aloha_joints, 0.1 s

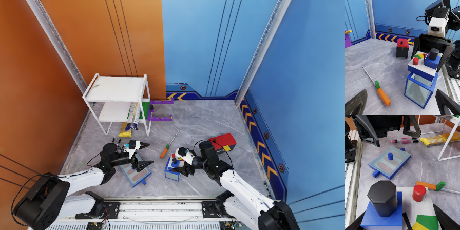R joints 27 55 24 -6 -41 -26, 191 -85 138, 25 85 -46, 96 -28 0, 76. L joints -25 73 16 48 49 2, 225 57 167, 27 -96 -12, -96 -28 7, 97. Camera -125 -63 879, 64 0 -76, -1 -100 -1
[-0.441, 1.281, 0.278, 0.839, 0.861, 0.037, 1.00, 0.472, 0.962, 0.414, -0.097, -0.722, -0.449, 0.78]

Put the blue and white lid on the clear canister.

[-0.419, 1.479, 0.315, 1.115, 1.102, 0.028, 1.00, 0.499, 0.945, 0.311, 0.202, -0.765, -0.325, 0.35]
